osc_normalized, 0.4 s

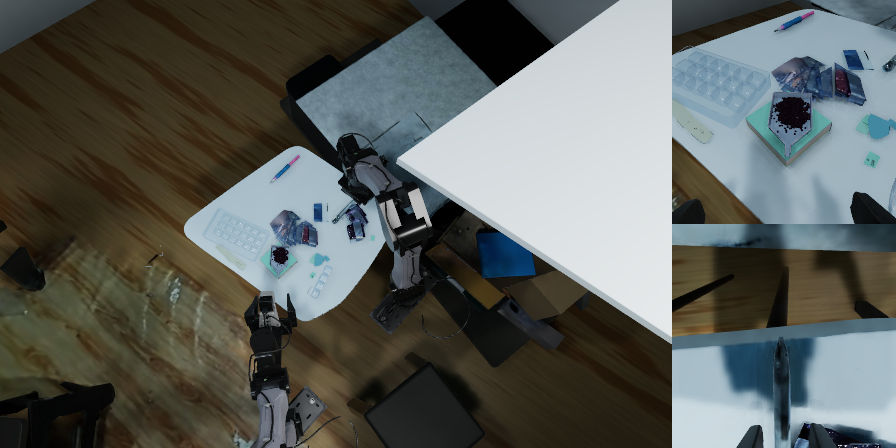R 298 -361 28, 1 -1 -100, -100 -3 -1, 26. L 249 27 107, 65 -63 -42, -69 -72 1, 80. Camera 3 42 1368, 20 -21 -96, -73 -68 0

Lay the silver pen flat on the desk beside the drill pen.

[-0.001, -0.001, -0.001, 0.009, -0.003, -0.009, 0.74, 0.000, 0.000, 0.000, 0.000, 0.000, 0.000, -0.75]
